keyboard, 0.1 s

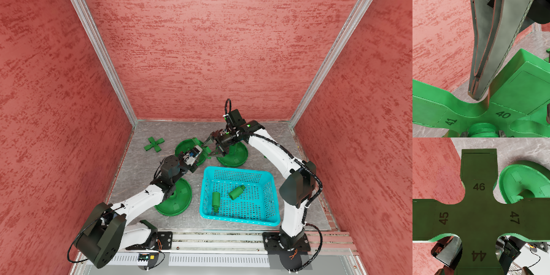R 6 625 438, -82 57 -9, 55 74 -37, 59. L -33 656 448, 60 11 80, 73 33 -60, 23. Camera 878, 0 77 63, 100 0 0

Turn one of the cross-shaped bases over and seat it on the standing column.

R> x4 L> x23
